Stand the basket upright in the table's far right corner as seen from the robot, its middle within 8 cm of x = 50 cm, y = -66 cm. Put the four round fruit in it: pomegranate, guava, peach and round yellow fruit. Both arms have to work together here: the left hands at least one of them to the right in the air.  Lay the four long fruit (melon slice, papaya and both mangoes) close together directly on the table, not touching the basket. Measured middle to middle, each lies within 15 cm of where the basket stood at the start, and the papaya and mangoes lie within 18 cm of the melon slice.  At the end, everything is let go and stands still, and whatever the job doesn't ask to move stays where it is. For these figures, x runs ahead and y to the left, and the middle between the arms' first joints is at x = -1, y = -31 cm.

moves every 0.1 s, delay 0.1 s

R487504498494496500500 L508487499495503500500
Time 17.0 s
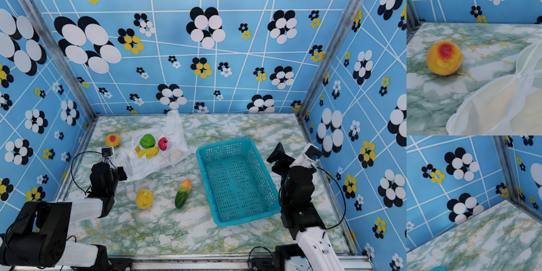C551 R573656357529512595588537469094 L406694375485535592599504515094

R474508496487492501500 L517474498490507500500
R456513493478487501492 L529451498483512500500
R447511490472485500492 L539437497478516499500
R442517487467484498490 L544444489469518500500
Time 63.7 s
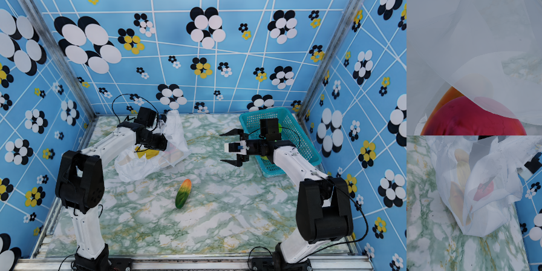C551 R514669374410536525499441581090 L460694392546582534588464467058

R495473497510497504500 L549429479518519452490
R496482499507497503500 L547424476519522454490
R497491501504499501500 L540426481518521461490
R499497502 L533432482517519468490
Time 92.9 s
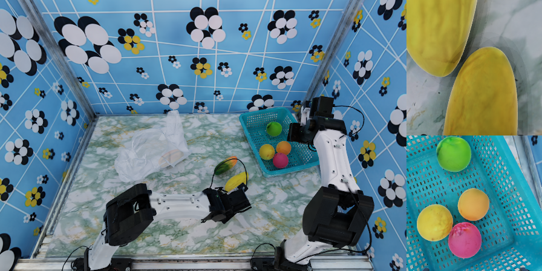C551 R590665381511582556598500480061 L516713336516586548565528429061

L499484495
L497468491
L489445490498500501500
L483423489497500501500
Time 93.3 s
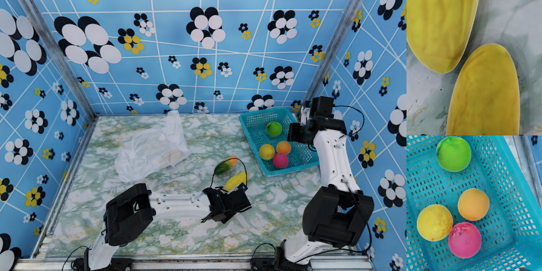C551 R590665381511582556598500480061 L515711336514587548565529429061

L464428507493502501500
L446447524488503503500
L429476538482505505507
L424494545479507506507
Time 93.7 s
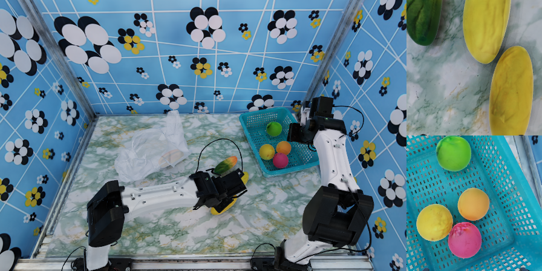C551 R590666381511582555598500480061 L507692341515588545566525429063

L428501537479511503506
L436498530480514498500
L441492528482516493505
L444488530484516489500
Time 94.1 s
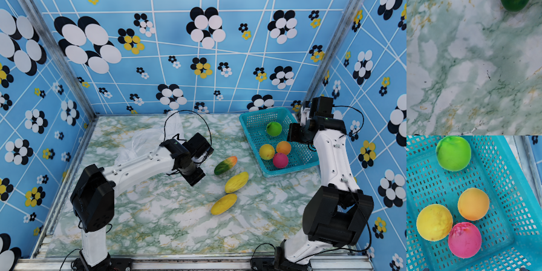C551 R590666381511582555598500480061 L482694361510596528567514427071

L447485533488516485505
L452484536491516481500
L455490535494516480505
L457496534494515480500
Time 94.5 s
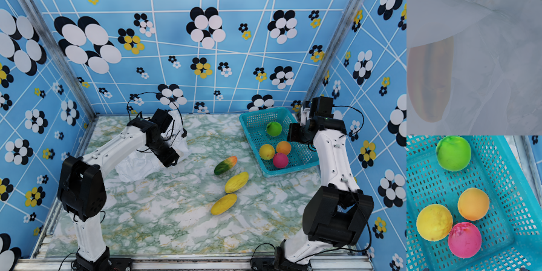C551 R590666381511582555598500480061 L459690378522596519565500424077

L469497524496514482500
L481494517499513483500
L498493502499512487500
L510492495499511490500
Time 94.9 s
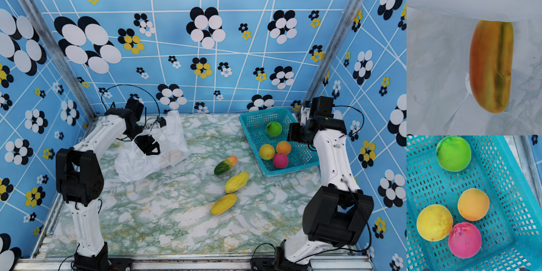C551 R590665381511582556598500480061 L443691390534593516562491422080

L515492492499509492500
L513493492498507493500
L512494492498506493500
L511495493498505494500
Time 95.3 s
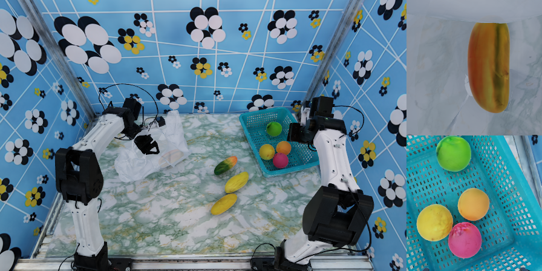C551 R590666381511582556598500480061 L443690390537592514558489419080

L510496494498504495500
L507497495499503496500
L505498497499501497500
L503499498
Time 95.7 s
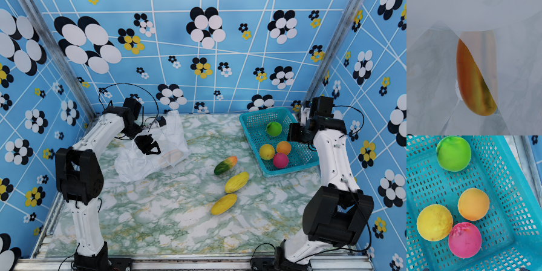C551 R590665381511582556598500480061 L446689388542590512554486417080

hold
hold
hold
hold
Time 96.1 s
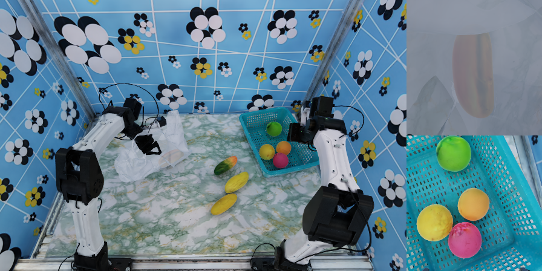C551 R590665381511582556598500480061 L446689388543590511553485417080

hold
L504513500500497501500
L508525499500495501500
L515540502501494501500
L519545508503494501500
L518539516506495501500
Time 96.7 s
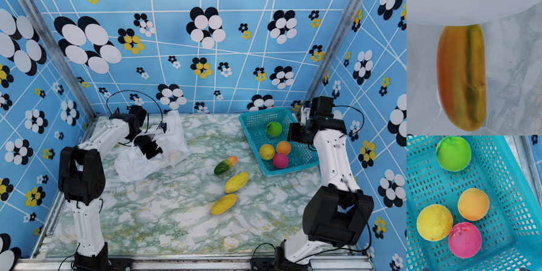C551 R590665381511582556598500480061 L450698385543590508555481419080

L515538520506496501500
L510535518504496502500
L507530516504496502500
L502520512503497502500
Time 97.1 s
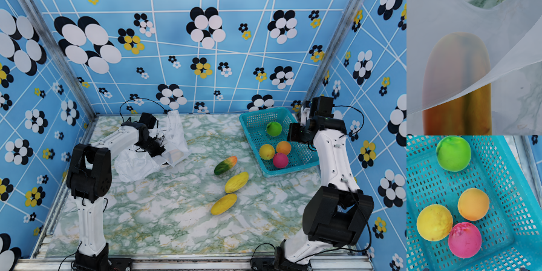C551 R590665381511582556598500480061 L456709388544589510556482419080

L499511509503497502500
L496507507503497502500
L496506506503498503500
L495506504502498503500
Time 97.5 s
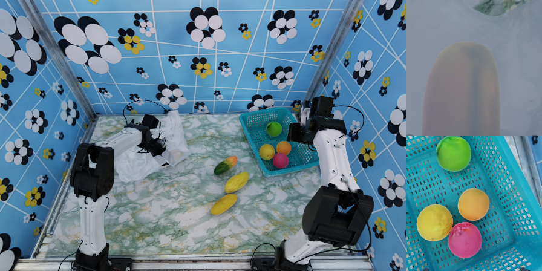C551 R590665381511582556598500480061 L458711389544589512557483419080

L495505504502498503500
L496505502
L497504502
L498501501500499501460
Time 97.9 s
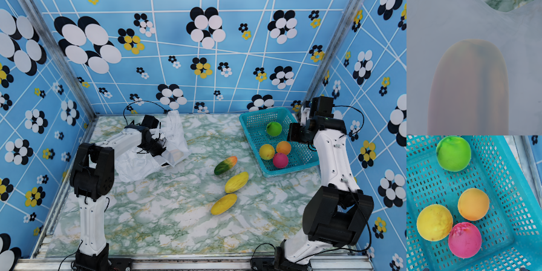C551 R590665381511582556598500480061 L457713390542590514558485420080

L500499501500500500460
L500499501500500500460
L500499501500500500464
L500499500500500500465
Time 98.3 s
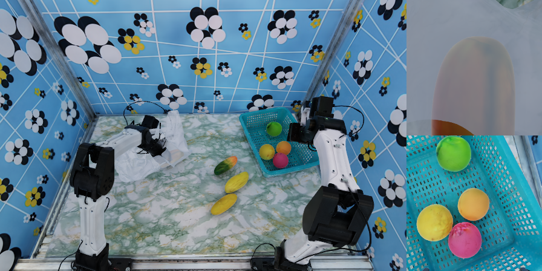C551 R590665381511582556598500480061 L456713390541590514558486420045

L500499500500500500465
L500487500
L500474500
L503454496
L506437492
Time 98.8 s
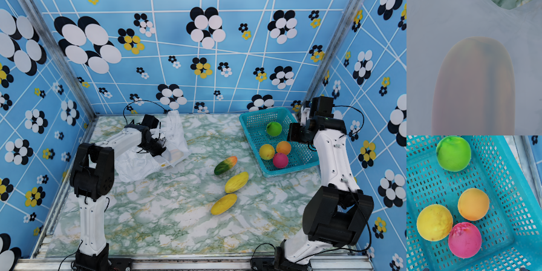C551 R590665381511582556598500480061 L456711390541590513559485420045

L516439476501501500490
L525444462501502500490
L525459459
L519475463499501500490
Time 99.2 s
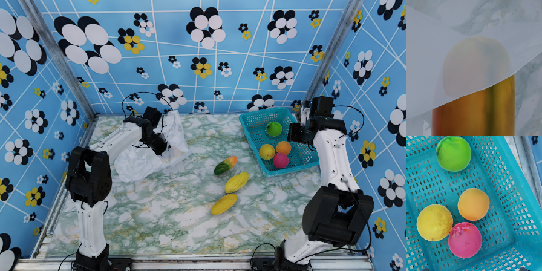C551 R590665381511582556598500480061 L463697385541590514557486419045

L506488477
L499493488
L495491495
L496489496
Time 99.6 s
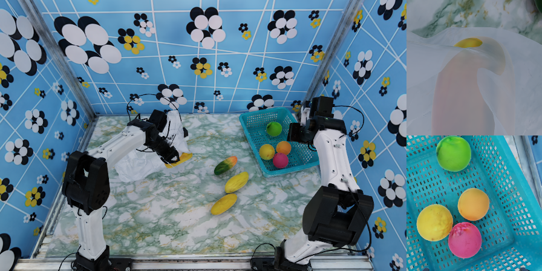C551 R590665381511582556598500480061 L467695378541591511556485418045

L496489496
L496489496
L497489497
L498491499
